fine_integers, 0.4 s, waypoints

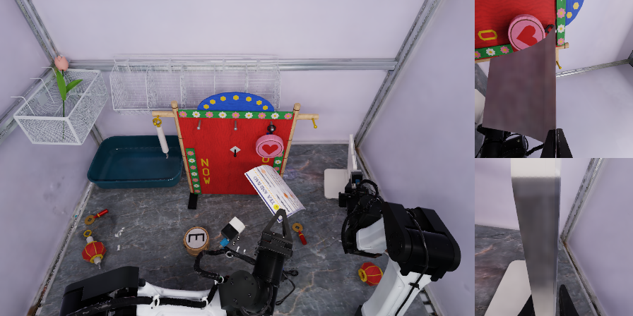R 446 -417 118, 96 -27 -9, -24 -93 28, 14. L 216 -98 316, 92 -33 22, -24 -3 97, 1. Camera -57 18 817, 66 -4 -75, -3 -100 2
44632,-41710,11828,20732,87,18242,1421,21629,-9815,31616,12240,7601,11126,139

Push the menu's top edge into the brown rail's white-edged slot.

44564,-41723,11667,20840,87,18151,4502,21629,-9815,31616,12232,7601,11130,0
